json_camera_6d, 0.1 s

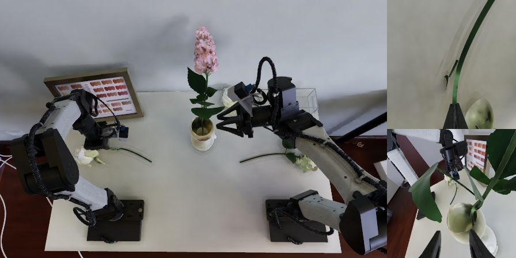R 80 -22 717, -95 11 29, 14 -70 70, 35. L -320 66 905, 17 56 81, 7 81 -58, 1. Camera 910, -4 -32 -95
{"right": {"position": [0.080, -0.022, 0.717], "rotation": [-0.281, -0.708, -0.648, 0.137, -0.698, 0.703], "gripper": 0.035}, "left": {"position": [-0.320, 0.066, 0.905], "rotation": [0.983, -0.155, -0.093, 0.073, 0.813, -0.578], "gripper": 0.001}}

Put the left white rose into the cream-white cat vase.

{"right": {"position": [0.080, -0.022, 0.717], "rotation": [-0.280, -0.707, -0.649, 0.135, -0.699, 0.703], "gripper": 0.036}, "left": {"position": [-0.312, 0.058, 0.893], "rotation": [0.989, -0.121, -0.083, 0.059, 0.844, -0.533], "gripper": 0.000}}
